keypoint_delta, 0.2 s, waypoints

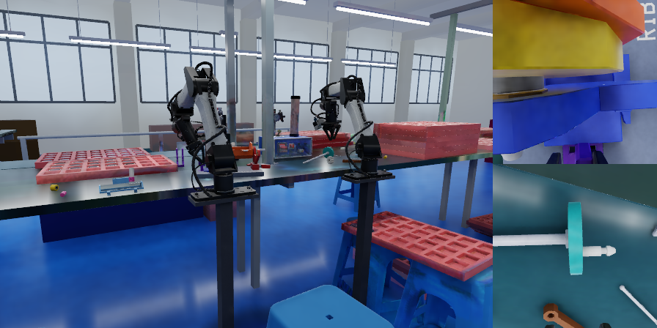R 463 167 1672, 11 99 10, 74 -15 66, 27. L -187 225 1293, 42 91 4, 11 0 -99, 19. Camera 288, 0 18 98, 100 0 0

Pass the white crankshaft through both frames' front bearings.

R500500500503499503497501497 L500499497503499495501500504
